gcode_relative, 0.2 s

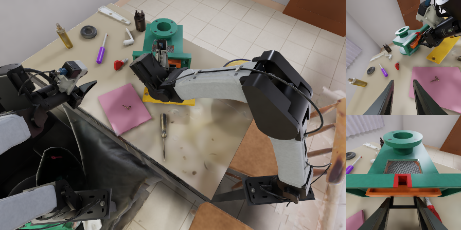R 436 29 99, 88 -10 -47, -11 -99 0, 52. L 345 257 161, 74 -60 -31, -67 -62 -40, 39. Camera -26 46 605, 46 -7 -89, -8 -100 4

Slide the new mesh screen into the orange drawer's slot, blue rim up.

T1 G91 G1 X5.4 Y-0.4 Z0.0 A0.0 B0.0 C0.0 S11.7
T2 G91 G1 X0.0 Y0.0 Z0.0 A0.0 B0.0 C0.0 S39.8
